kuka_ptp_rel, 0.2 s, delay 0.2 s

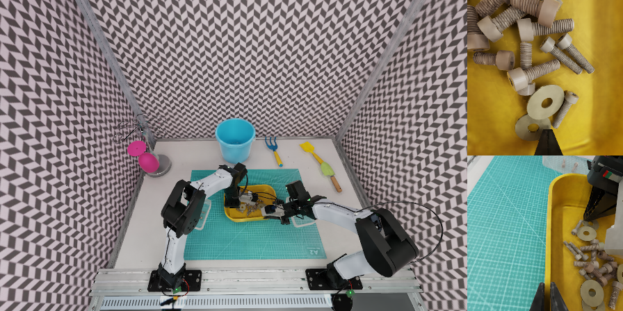R joints 25 88 39 -14 -46 -65, 225 -64 62, -2 79 -61, 98 14 15, 7. L joints -34 117 85 -58 9 59, 294 70 21, -12 -12 -98, -99 7 11, 0. Camera -87 66 882, 63 1 -78, -1 -100 -2

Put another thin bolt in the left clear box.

R: GRIP(2.6)
L: PTP_REL {A1 -1.19, A2 -0.21, A3 -0.29, A4 0.24, A5 0.02, A6 -1.20}
